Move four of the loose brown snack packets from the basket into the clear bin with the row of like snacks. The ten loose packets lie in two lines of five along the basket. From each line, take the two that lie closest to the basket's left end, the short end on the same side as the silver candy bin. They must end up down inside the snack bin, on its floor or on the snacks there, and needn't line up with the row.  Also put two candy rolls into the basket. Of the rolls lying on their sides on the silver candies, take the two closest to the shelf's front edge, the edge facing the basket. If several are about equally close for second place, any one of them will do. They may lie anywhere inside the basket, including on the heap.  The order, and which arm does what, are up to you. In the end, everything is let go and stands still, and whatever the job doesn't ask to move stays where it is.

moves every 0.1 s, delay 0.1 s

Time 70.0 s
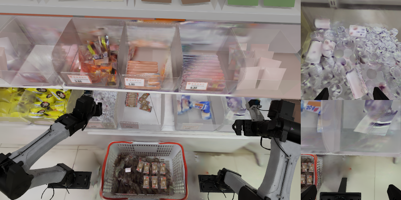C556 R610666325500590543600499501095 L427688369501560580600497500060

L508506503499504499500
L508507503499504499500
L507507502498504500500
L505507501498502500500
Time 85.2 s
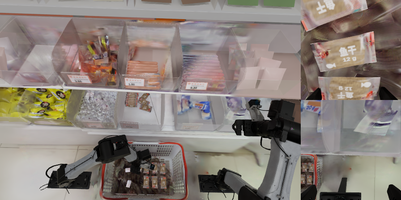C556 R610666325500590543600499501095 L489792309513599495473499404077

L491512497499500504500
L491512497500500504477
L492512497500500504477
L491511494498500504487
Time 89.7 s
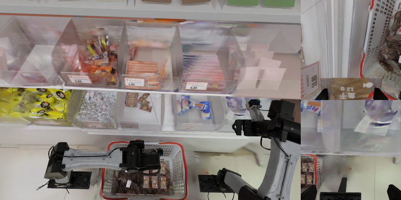C556 R610666325500590543600499501095 L490690314503577564510563423060

L493423561530486500500
L498434573529485499500
L499456585527484498500
L500473588525484499500
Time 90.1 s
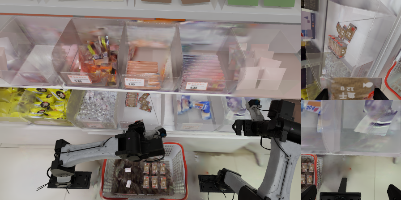C556 R610666325500590543600499501095 L492665330500560580525577442060

L501495585523485498500
L506507582522485496500
L507510568520487493500
L507509557518489490500
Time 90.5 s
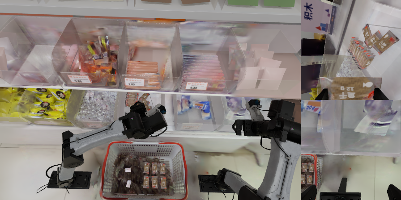C556 R610666325500590543600499501095 L491665354489547588534585459060

L506505546518490486500
L504501541518490483500
L502505536517488478500
L500508533515486474500
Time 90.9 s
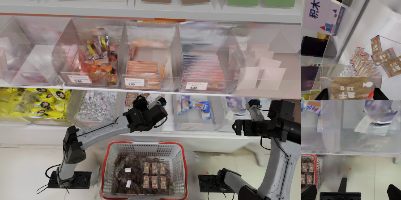C556 R610666325500590543600499501095 L493670367487539591546584470060

L498521525510485472500
L498533519505484472500
L501542520500486473500
L505546524496490473500
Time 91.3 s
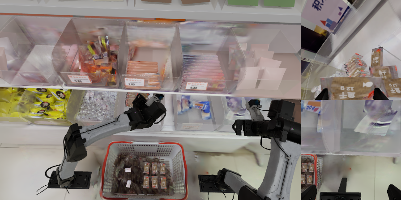C556 R610666325500590543600499501095 L493675372486538592567572480060

L507538535495494474500
L510528545495498474500
L515523552497501473500
L521520555499503471500
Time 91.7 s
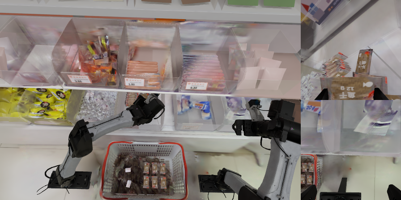C556 R610666325500590543600499501095 L494688381491548587580555477060

L518521544501502476500
L513523533502501482500
L510515520503500488516
L506509513503498491516
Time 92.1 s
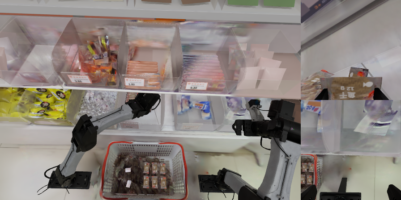C556 R610666325500590543600499501095 L497694393503552585588539473062

L503507510503497494511
L499508509502497496500
L503500512505496493500
L507493516509496489500
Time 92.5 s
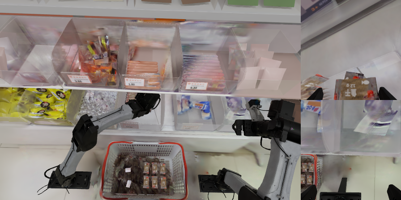C556 R610666325500590543600499501095 L499694394507551586589535472075

L505493514508496490500
L502494512506497493500
L498498509504497496500
L496502507503497497500
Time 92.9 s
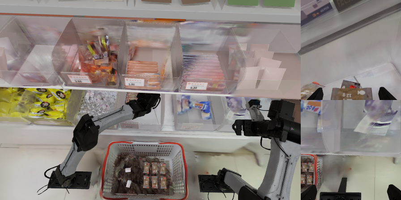C556 R610666325500590543600499501095 L502692396510546588592530474075

L496503507502497498500
L495504506501497499500
L496502505501497499500
L497502504
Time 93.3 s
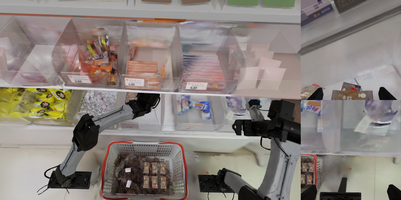C556 R610666325500590543600499501095 L501692397510545589593529475075

L498501502
hold
hold
hold
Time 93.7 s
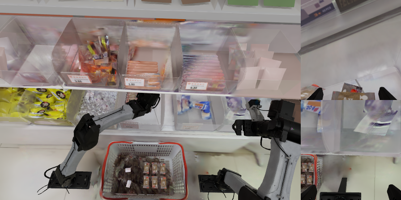C556 R610666325500590543600499501095 L501693397509545589593528477075

hold
hold
hold
L499483492503500498500
L497466485506500496500
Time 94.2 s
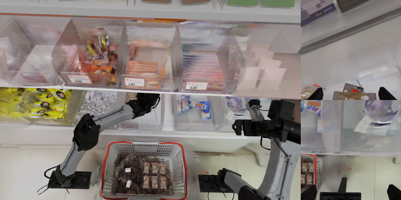C556 R610666325500590543600499501095 L501693397508544589593528478075

L494459475508501498494
L492447469511502499494
L495441463514505502489
L495445462515506507493
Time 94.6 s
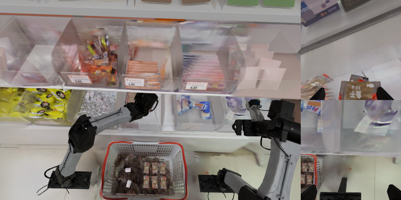C556 R610666325500590543600499501095 L497690392506541591593531479068

L495463466513507515490
L495478472510507521493
L494481478508508526500
L493477482507508528500
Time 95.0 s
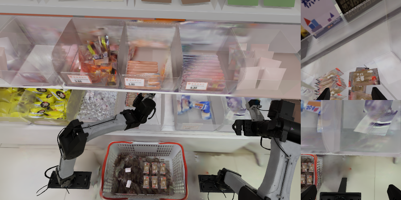C556 R610666325500590543600499501095 L496684382507533594585547477056

L491468483507509530500
L490462484507509531500
L489461481505509531500
L488463479503508532500
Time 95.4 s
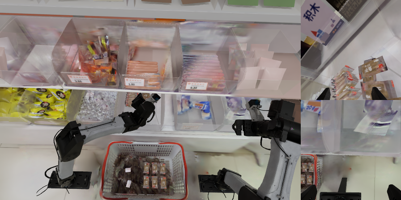C556 R610666325500590543600499501095 L494681379505531595566570474056

L488466469501507528500
L487466460499506523500
L488467454498504514500
L488469452497502507500
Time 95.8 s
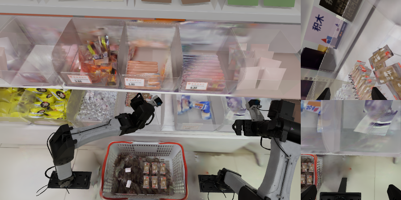C556 R610666325500590543600499501095 L492673372503530595545585472056

L487475454496500502500
L486479456495498499500
L484480455494496496500
L482479453493495494500
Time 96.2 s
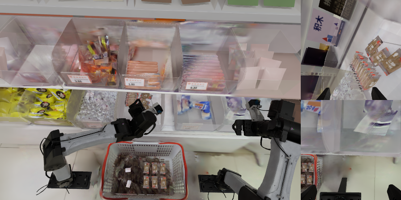C556 R610666325500590543600499501095 L491669359503534594541585468056

L480481452491493493500
L477484453490492492500
L475491454488490492500
L474500455486488493500
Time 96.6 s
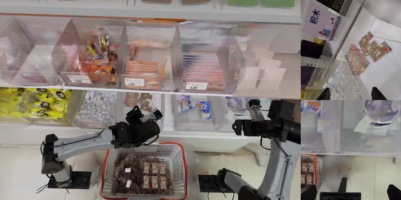C556 R610666325500590543600499501095 L490664345503542591550578463056

L476515452484487494500
L479528449481486494500
L483532456484490498500
L488526466488493499500
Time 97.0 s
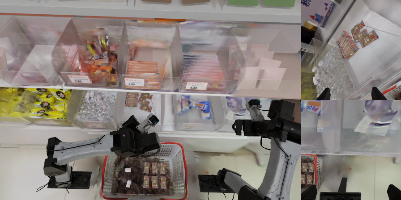C556 R610666325500590543600499501095 L487666333498552585562568460056

L489514480492495500500
L490507488495497501500
L490504492496499503500
L492502493497500503500
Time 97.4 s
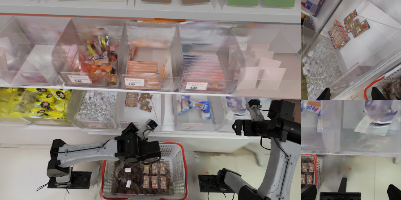C556 R610666325500590543600499501095 L486671328496557582566563459056

L492502493497501504500
L492502493497501504500
L493501494498501504500
L494500495498501503500
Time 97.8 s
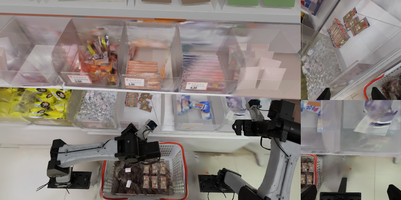C556 R610666325500590543600499501095 L485671327495559581566563458056

L496499497
L497499499
L499498500
L499498500
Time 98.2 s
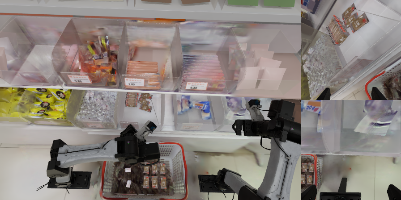C556 R610666325500590543600499501095 L484672326494560580564564457056

L500498500
L500498500
L500497500
L500497500
L500498500
L500497500
L500498500
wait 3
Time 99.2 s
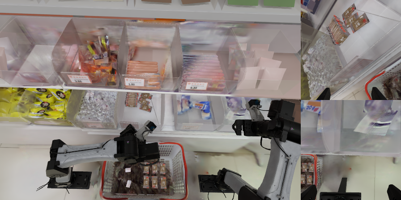C556 R610666325500590543600499501095 L484672326494560580564564457056

hold
hold
hold
hold
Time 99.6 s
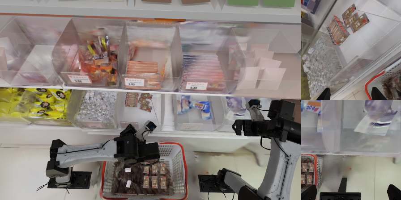C556 R610666325500590543600499501095 L484672326494560580564564457056

hold
hold
hold
hold
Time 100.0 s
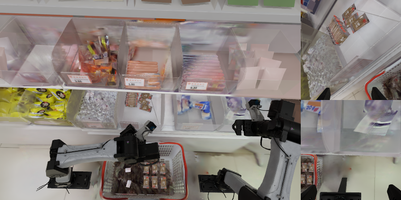C556 R610666325500590543600499501095 L484672326494560580564564457056

hold
hold
hold
hold
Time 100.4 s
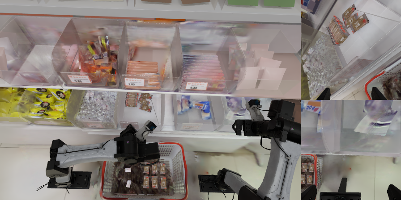C556 R610666325500590543600499501095 L484672326494560580564564457056

done
